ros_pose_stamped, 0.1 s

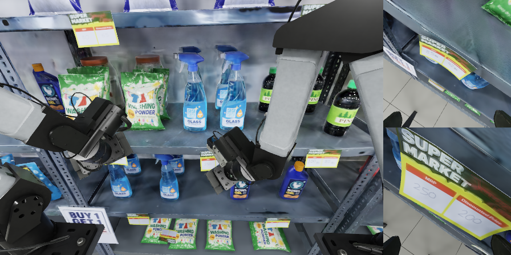R 273 -60 -67, 65 24 -72, 55 -80 22, 92. L 231 282 27, 66 26 -71, 53 -82 20, 92. Camera -153 6 356, 86 6 -51, 6 -100 -3
right_pose: {position: {x: 0.2725, y: -0.0600, z: -0.0671}, orientation: {x: -0.873, y: -0.313, z: -0.374, w: 0.005}}
right_gripper: {position: 0.0922}
left_pose: {position: {x: 0.2313, y: 0.2824, z: 0.0270}, orientation: {x: -0.874, y: -0.297, z: -0.383, w: 0.016}}
left_gripper: {position: 0.0922}

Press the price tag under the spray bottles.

right_pose: {position: {x: 0.2737, y: -0.0632, z: -0.0781}, orientation: {x: -0.876, y: -0.306, z: -0.372, w: 0.000}}
left_pose: {position: {x: 0.2316, y: 0.2823, z: 0.0272}, orientation: {x: -0.874, y: -0.297, z: -0.383, w: 0.016}}
